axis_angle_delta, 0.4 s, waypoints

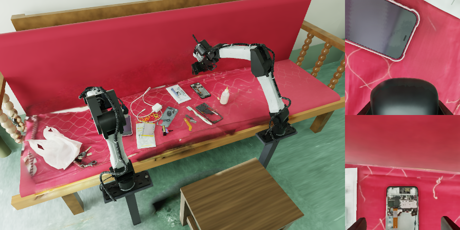R 521 -198 123, 56 4 -83, 7 -100 1, 77. L 276 399 83, 7 -16 -98, -97 -22 -3, 60. Camera -549 413 925, 67 -27 -69, -38 -93 0

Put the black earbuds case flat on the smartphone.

right position: 0.0 0.1 0.0; rotation: -0.27 0.33 0.91 0.3; gripper: 7.7
left position: 4.7 -4.2 -0.9; rotation: -0.15 0.99 -0.02 2.0; gripper: 4.9
